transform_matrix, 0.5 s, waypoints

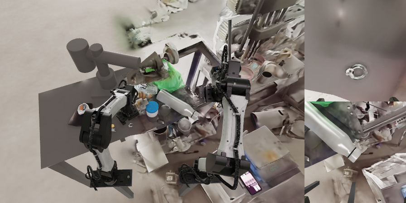R 272 -265 312, 49 2 -87, 1 -100 -1, 94. L 299 139 63, 0 0 -100, 60 -80 0, 63. Camera -179 1 950, 56 0 -83, -3 -100 -2
right matrix: 0.873 0.015 0.487 0.272 0.007 -1.000 0.017 -0.265 0.487 -0.011 -0.873 0.312; gripper: 0.094
left matrix: 0.800 0.600 0.002 0.299 0.600 -0.800 0.002 0.139 0.003 0.000 -1.000 0.063; gripper: 0.063

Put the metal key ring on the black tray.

left matrix: 0.836 0.549 -0.003 0.295 0.549 -0.836 0.004 0.136 0.000 -0.005 -1.000 0.018; gripper: 0.062
